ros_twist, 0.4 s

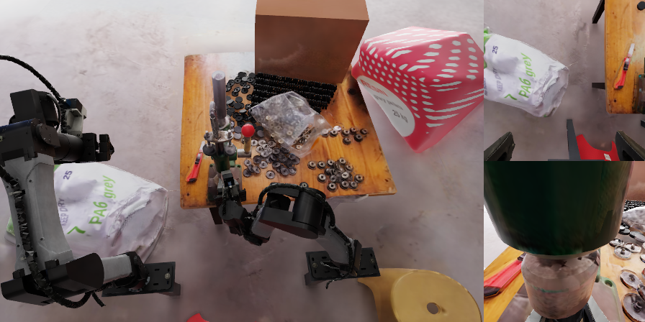R 292 36 56, 97 19 -13, 19 -98 -3, 29. L 274 358 301, 45 1 -89, 2 -100 0, 93. Camera -109 -6 896, 48 -2 -88, -7 -100 -1

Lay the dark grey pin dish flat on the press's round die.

right_twist: {linear: {x: 0.005, y: 0.005, z: 0.030}, angular: {x: 0.13, y: -0.06, z: -0.02}}
right_gripper: {position: 0.000}
left_twist: {linear: {x: 0.000, y: 0.000, z: 0.000}, angular: {x: 0.00, y: 0.00, z: 0.00}}
left_gripper: {position: 0.093}
